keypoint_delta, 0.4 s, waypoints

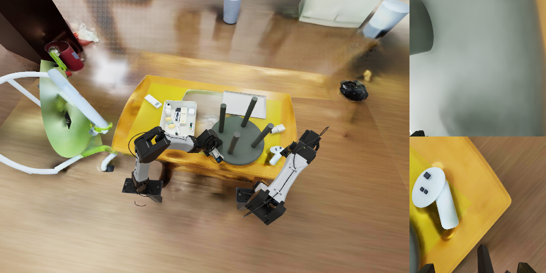R 443 797 317, 36 91 22, 55 -1 -84, 64. L 91 967 467, 57 75 33, -65 66 -38, 79. Camera 1433, 2 88 48, 100 -2 0

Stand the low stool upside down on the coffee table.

R500500500498500504503500496 L453474475483507489491520495
